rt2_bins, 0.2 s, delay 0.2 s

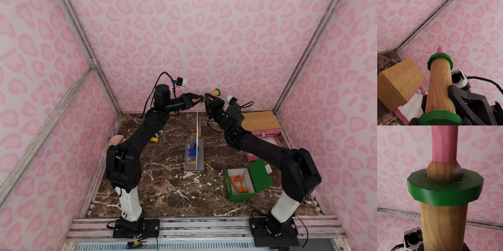R 474 -27 367, 89 43 16, 16 4 -99, 27. L 464 9 368, 35 -94 -5, -58 -26 77, 37. Camera -114 59 873, 64 1 -77, -1 -100 -2

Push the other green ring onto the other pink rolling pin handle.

0 128 128 128 128 128 128 208 128 128 128 128 128 129 82
